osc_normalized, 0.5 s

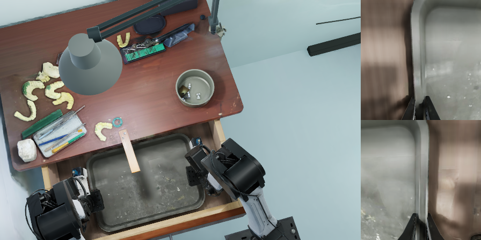R 277 -110 -132, 36 14 -92, -1 -99 -16, 15. L 281 240 -132, 35 -19 -92, -7 -98 18, 14. Camera 9 19 1354, 29 -8 -95, -27 -96 0

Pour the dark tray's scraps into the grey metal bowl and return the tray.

[0.002, 0.001, 0.003, -0.019, -0.015, 0.010, 0.99, -0.008, 0.007, 0.000, 0.004, -0.001, 0.006, 0.99]
